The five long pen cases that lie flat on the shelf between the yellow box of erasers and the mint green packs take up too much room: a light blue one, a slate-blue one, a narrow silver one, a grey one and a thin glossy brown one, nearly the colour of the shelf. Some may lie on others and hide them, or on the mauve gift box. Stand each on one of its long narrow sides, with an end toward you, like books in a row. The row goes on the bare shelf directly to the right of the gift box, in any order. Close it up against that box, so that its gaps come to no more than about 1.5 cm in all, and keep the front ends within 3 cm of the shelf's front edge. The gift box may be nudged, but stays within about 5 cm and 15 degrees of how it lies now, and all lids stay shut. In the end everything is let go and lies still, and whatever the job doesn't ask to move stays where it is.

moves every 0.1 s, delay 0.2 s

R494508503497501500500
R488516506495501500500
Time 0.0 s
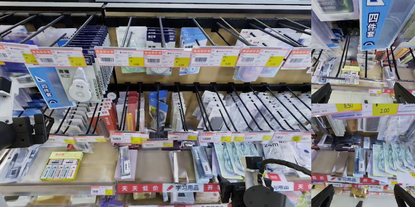C544 R562632304494553585600501507093 L423586320494557582600500507093

R479526509492502500500
R472530512491502500500
R468530513491503502500
R474520511494503504500
R473518510495503505500
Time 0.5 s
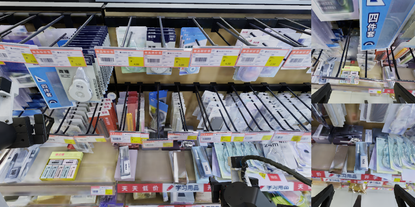C544 R557641307497561579600497507093 L423586320494557582600500507093

R470520510495503505500
R466528510494504503500
R475522509497506503500
R481519512499512505494
R478518514500512507494
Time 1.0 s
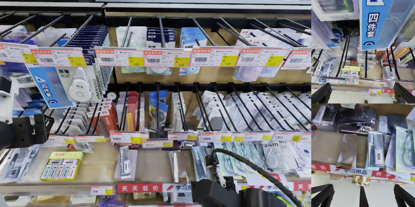C544 R545652309496571570599495511093 L423586320494557582600500507093

R472523515498510504500
R474520512497507504500
R476518512498506506500
R479515512499505507500
R481515511499504505500
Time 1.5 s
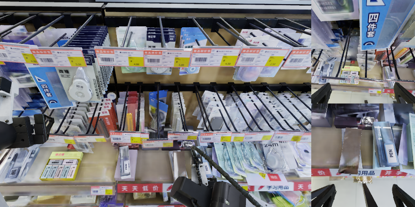C544 R537662313504575566600494501088 L423586320494557582600500507093

R483514510499503504500
R486511508500502504500
R489509507500502503500
R492506506500502503500
R495506506
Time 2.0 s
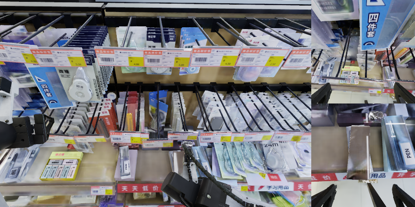C544 R531667316503577564600498498088 L423586320494557582600500507093

R498506507
R499507507
R498507507
R498505505
R499503504
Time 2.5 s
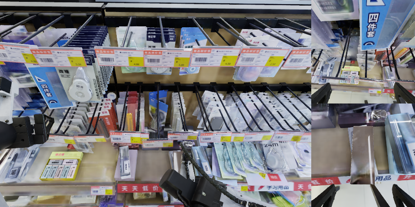C544 R529669318502577564600501495088 L423586320494557582600500507093

R500502502
R502502501
R502502501
R502502501
R502501501
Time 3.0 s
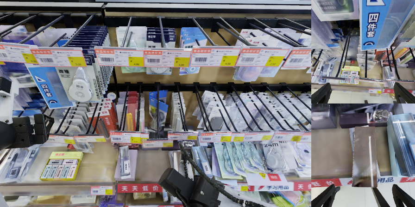C544 R528670319502577564600501496088 L423586320494557582600500507093

hold
hold
hold
hold
R501503508 L507504499499500499500
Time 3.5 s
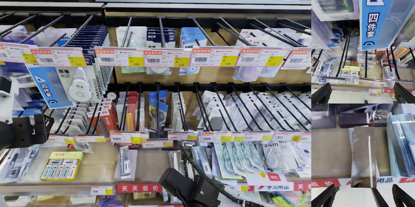C544 R528670319502577564600500496088 L423586320494557582600500507093

R501506516 L514508498498500498500
R501509529500501500500 L523514496497499495495
R496510537 L525517494496497494495
R492507537501496502500 L518516496497494494500
R486501541503494504500 L513516495498491493500
R483495545505493505500 L510517496499488492500
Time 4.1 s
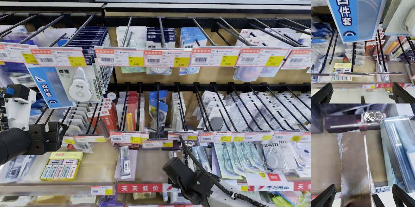C544 R533675327509579561599496489088 L433591317502561580600497500089

R483490542507494506500 L507514497500488492500
R485495534506495505500 L509517497501489491494
R488503525505495504500 L508521497502487489494
R490505518504496503500 L513528497502488488494
R492504513504497503500 L513529498503488487500
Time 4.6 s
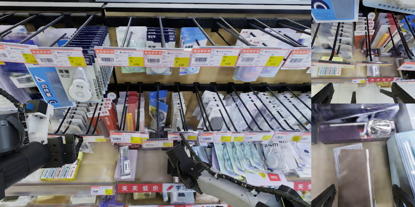C544 R532680338508579560600496492088 L443599313509564577599487499085

R492499509504498503500 L503518504504485489500
R494497507503499503477 L500518506505483488500
R495497505502499503477 L504520506505485488500
R496498504501499502488 L511525503504490489500
R496498503 L512526503504490488495
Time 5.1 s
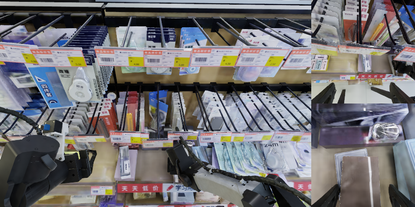C544 R531682342506578562600497494071 L451612310517563575597476499081

R496498502 L512527504505489487495
R496498502 L513529503506490487500
R497498502 L509519504505491489500
R497498502 L510517504505490488500
R498498502 L513520504506491487500
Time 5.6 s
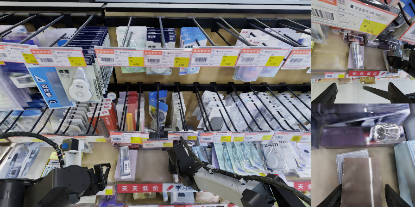C544 R530682342505578562600498495066 L459627308525562575594466497076

R499498501 L519529500505494487500
R499498501 L514522501505493489500
R499498501 L515518502504492488494
R499498501 L518519502504493487494
R499498501 L523528500504494488500
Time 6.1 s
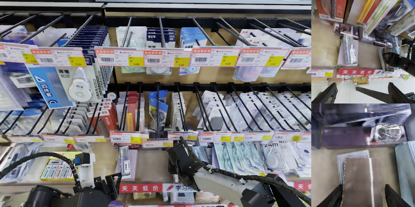C544 R530682342504578562600499495066 L467638306531557576589455498075

R499498501 L519522500503495490500
R499498501501500501477 L522520500502496489500
R499498501501500501477 L524520500502496488500
R500499501501500500488 L528527499501497488500
R500499501501500500490 L523521499502497491500
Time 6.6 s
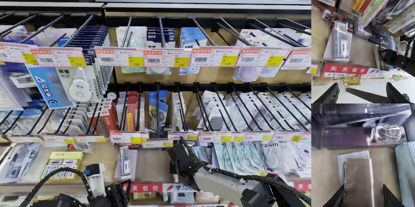C544 R530682342504578562600499495054 L475649305536554577583445500071

R500499501501500500490 L525519500501498490494
R500499501501501500490 L528519500500499488494
L528523499500499489500
R499488499502502501490 L530526501499501489500
R498478498504503502490 L532526502499502488500
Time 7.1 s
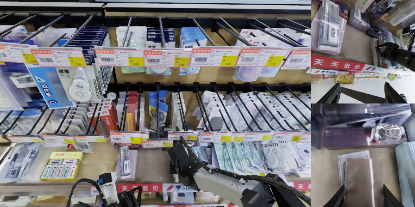C544 R530682342504578562600499495054 L484660303540551576578438501065

R492478486503501508490 L528519505499502490494
R487484474502500513490 L524509508499502491494
R481492474500499518490 L518498506500502492500
R475501478499498522490 L511496503501502494500
R471511487495499524490 L505499500501502498500
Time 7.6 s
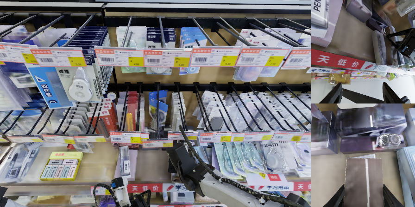C544 R526672340495572569599510497054 L492670305543551575574433502060

R464515495494499527490 L500503500
R461511502495499530490 L498505500
R462507505497498530490 L497505500
R470501505499498525490 L497504501
R473498503500498522490 L498503501
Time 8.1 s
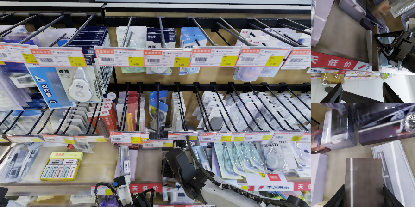C544 R515676337474571565593536498054 L495669305547548574571429500060

R477498501500498520490 L498502501
R480500499500498518490 L499501500
R483501498499498516490
R487500498500499512490
R488499498500499511490
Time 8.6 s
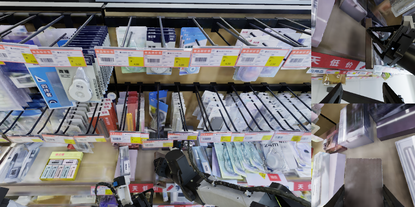C544 R507677337457564564583556500054 L495669305547548574572430500060

R489501497500499511490
R489503496499499511490
R489504495499499511490
R491501496499499509490
R492499497500498506490
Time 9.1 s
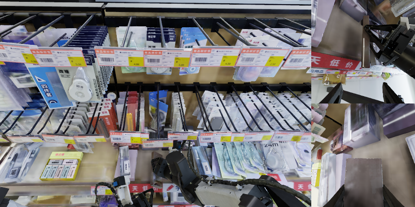C544 R504677338451559564576565499054 L495669305547548574572430500060

R494498497500498505490
R496501496500499503490
R497502496
R498504495
R499504496
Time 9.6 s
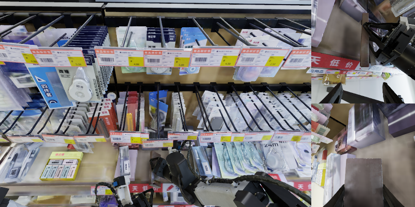C544 R502676338447556564573569500054 L494669305547548574572430500060

R500502497
hold
hold
hold
L504503509500501500500
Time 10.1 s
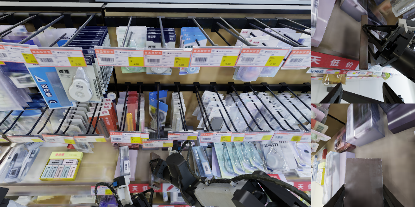C544 R502678337447556563572569500054 L494669305547548574572430500060

L508506516501502499500
L509505514
L514504510501505498500
L518499508501506496500
L517498510501504495500
L515498508501504496500
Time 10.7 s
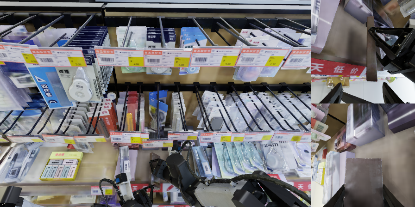C544 R502678337446556563572569500054 L494674310543550575575433502060

L515496507501504495500
L513495505501504495500
L513496505501504496490
L513496505501504496490
L512497506501503496495
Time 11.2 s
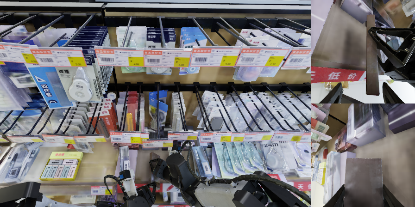C544 R502677337446555564572570500054 L497676314544550574574433501058

L511495504501503496489
L510492503501503496489
L509492502501503496482
L507494502501502497488
L505495501501502498474
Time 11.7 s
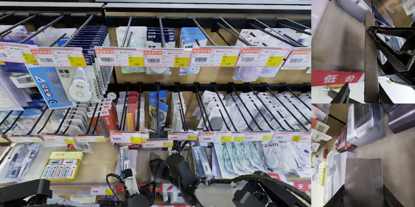C544 R502677337446555563572570500053 L499676315546550574573432500037

L503497501501501500480
L500500501501500501491
L499501501500500501492
L499501501500500501492
L499501501500500501492
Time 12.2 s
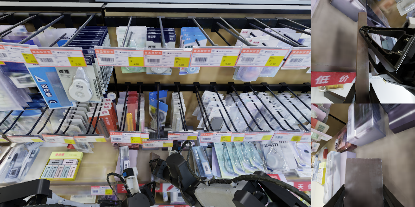C544 R501677337446555563572570500054 L500675315549548573571430498017

hold
hold
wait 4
R500501500499499500524
R500500500500499500524
R500500500500499500516
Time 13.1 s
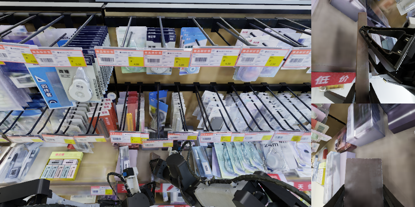C544 R502677337446555563572570500057 L500675315549548573572430498017

L505494499501500497490
R506491504501500499500 L506493499501500496490
R512482507503500498500 L505493500501500496490
R521475504504500494500 L492498505501499502490
R525475500503499490500 L479503510500499509490
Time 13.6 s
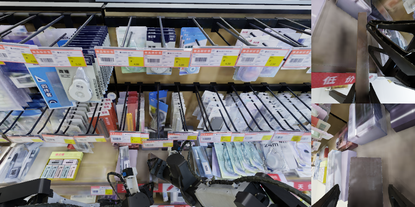C544 R502676336445555563571571501076 L499677316546551573574433499017

R529489491501498482500 L474500513500499516490
R532505484498498474500 L473500513500501522490
R533519478496497468506 L485497502500505527490
R535523477496497465506 L495493494500507530490
R536520478497498465506 L496500490499506532490
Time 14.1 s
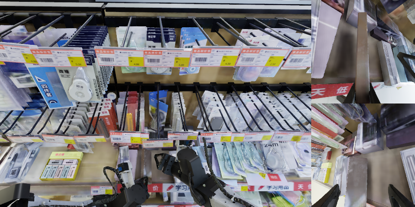C544 R510665336450555567578562508077 L492674321537553576582442501017

R536517478498498465500 L490509491498504534490
R537513479499499466505 L479518496498501535490
R536510481500499468500 L473520499498500533490
R532507486500500473500 L475513500499499526490
R529507490500501477500 L479507500500499521490
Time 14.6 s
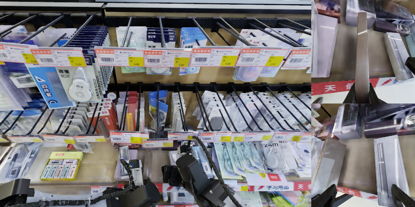C544 R520671327469570565595530512086 L493674319522565573596473495017

R525507493499502481500 L482503501501499517490
R520506495499501483500 L484501501502499515490
R517505496500501486500 L485501500502500513490
R513503498500501489500 L488500500501500511490
R511504501500501491500 L491499500501500508490
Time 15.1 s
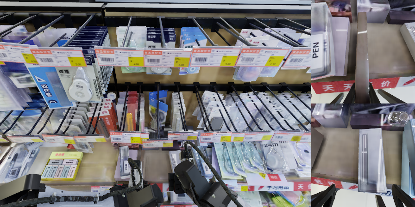C544 R528674323484575564599509514087 L488678319508568572600493496017

R509506503499501493500 L493499501501499506490
R507508505499501494500 L494499501501499505490
R506507505499502495500 L494499501501499504490
R505505504500502496500 L495499501501499504490
R504504503500501497500 L496499501501499503490
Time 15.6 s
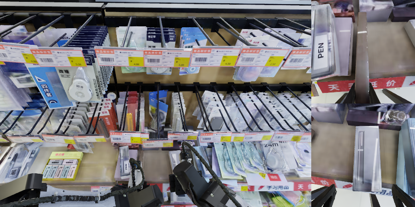C544 R529675323488577563599503515087 L486678319504569572600499495017

R505503502 L497499500
R505503502500502497500 L498500500
R505504501500502497500
R505503500
R504502500
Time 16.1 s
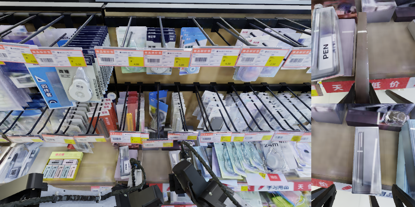C544 R529676324489577563599502515087 L485678319502568573600502496017

R503500501
hold
hold
hold
hold
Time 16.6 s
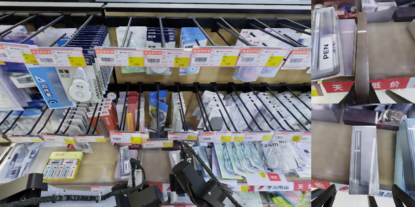C544 R530677324491577563599499514087 L485677319502568573600502496017

hold
L498502500499500497490
L495504501499499495490
R498503507499500501500 L492508501499500495490
R496505515 L489511501498500496490
R492505528500499502500 L492512500497501498490
R486500538502496504500 L497512499497501499490
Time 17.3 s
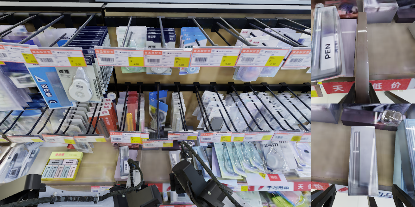C544 R531677325493577563599499512087 L483678319502568574600500497017

R481493544505495506500 L497512497496501500490
R477490549507494507500 L497512497496501501490
R475489552508493507500 L497510497496501500490
R479496542508494506500 L498505498498501501524
R483502530506495505500 L499501498499501502524
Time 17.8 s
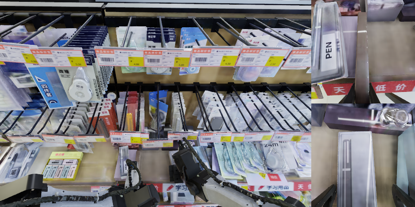C544 R531684336497581559599497509087 L482680320502568573600500497017

R487503518505495504500 L499501498499501502516
R491504511504496503500 L499501499
R493501507503497503483 L497501490499500500500
R495500504502497502483 L496500480499499498500
R495498503501498502490 L497499473499499497500
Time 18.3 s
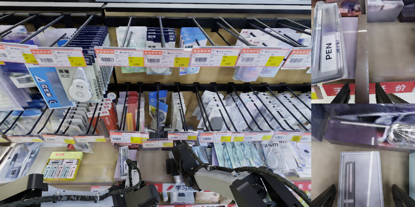C544 R529687344495579561599498512083 L483680320502568574600500497039

R495499502501498502500 L496498472498497498500
R496500501 L493500481498496499467
R496500501 L491501489498496500467
R496500500 L490504498498496501485
R497501500 L492504503498498500500
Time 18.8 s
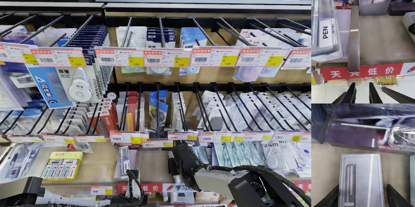C544 R528687345494577563599499512070 L485678311506567574600497494012

R498500500499499500478 L492506509498499501500
R499500500499499500478 L491509513497500502500
R500499500500499500488 L492510512497502502500
R500499500500500500490 L495510509496503502500
R499492497500501501490 L500502498497503500500
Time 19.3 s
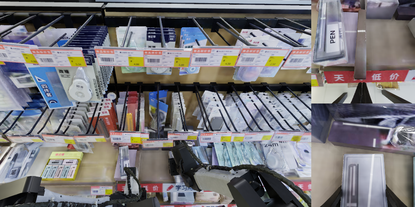C544 R528687345492578562599499514059 L483679315503567574600497499003

R498484494500502502490 L503494489498502499500
R489477492500502509490 L505491480498502494500
R481472493500503516490 L505488476498500490500
R473478493500503523490 L503493480498497484508
R469485493498504527490 L503498484497496480508
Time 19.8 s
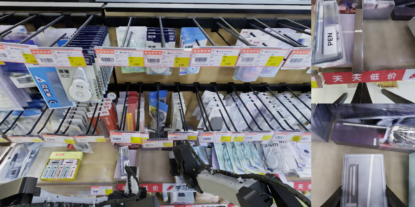C544 R527684343490578562599503513059 L485677313507567574600494496003

R467493491496504529490 L504498489497495476515
R465499490495504530490 L505498490498495474511
R464497491497505531490 L510494489498496472518
R463494493498505532490 L512492489498497471513
R465488496500506531490 L512492490498497472518
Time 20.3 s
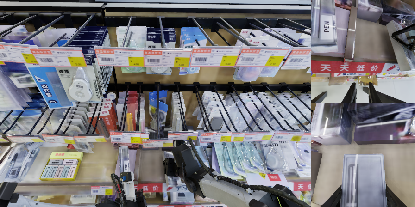C544 R518681339471574560595531508059 L488673307523563574594467498023

R468484498501506528490 L510492491498498475512
R472481500502505525490 L509494492498498479506
R476482501502504522490 L508495495498499483512
R481485501502504518490 L508497497499499487512
R483487500502503516490 L508499498499499489507
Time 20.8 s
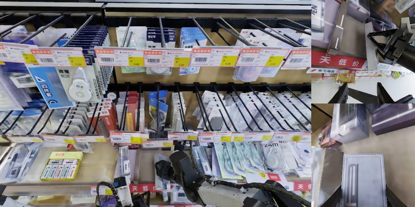C544 R508681336454565560582557502059 L493668304540553574580440500047

R486488501502502512490 L506501498499500491500
R490489502502502509490 L504504501499500495512
R492490502502501507490 L503507503499501498512
R493492501502501505490 L504509504499501500506
R494493501502500504490 L503509503
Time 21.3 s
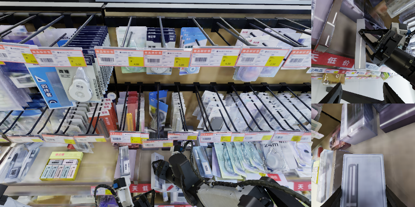C544 R505679336448559562575567499059 L496666303546547575571430501064

R495494500501500504490 L501508500499503501500
R497495501501500503490 L500507498499503500500
R498497500 L500506498498503500500
R499498500 L499507498498503500500
L499507498498503501500
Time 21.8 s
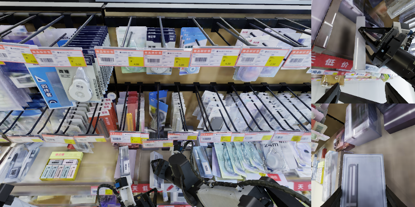C544 R504677336446556563572569499059 L497666304545547576572430501067

L499506498498503501500
L501504498
L501502498
L501502499
hold
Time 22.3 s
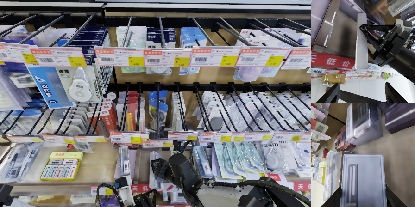C544 R503677336446556563572570500059 L497668304546548575572431500067

hold
hold
hold
L502504509
L505507517
L506506515
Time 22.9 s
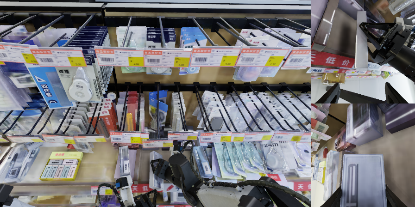C544 R503677336446556563571570500059 L497668304547548574572430500067

L511505511
L513503508501504498500
L513501510501503497500
L512501508501502498500
L512499507501502497500
